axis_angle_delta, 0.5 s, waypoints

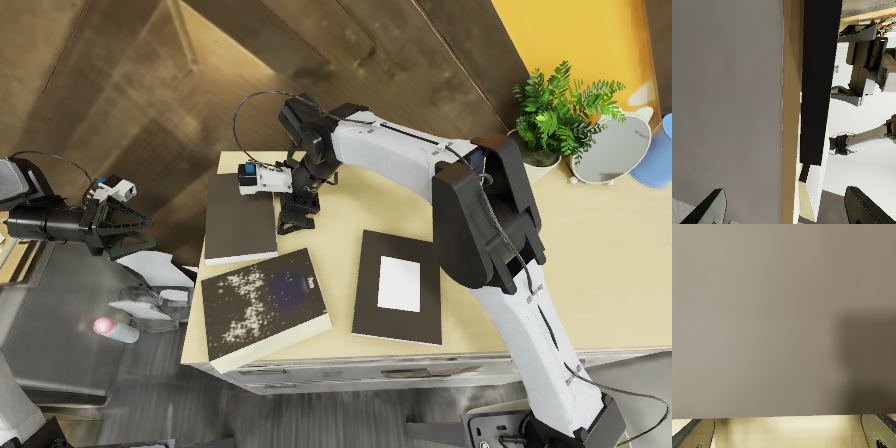R 411 65 15, -5 53 -85, 100 9 0, 92. L 370 312 17, 2 -95 -31, 2 -31 95, 75. Camera 47 3 558, 51 -7 -85, -7 -100 4

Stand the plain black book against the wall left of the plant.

right position: -0.5 4.5 -0.1; rotation: -0.18 0.13 -0.97 4.4
left position: 0.0 0.0 0.0; rotation: 0.79 -0.62 -0.02 0.1; gripper: 7.5
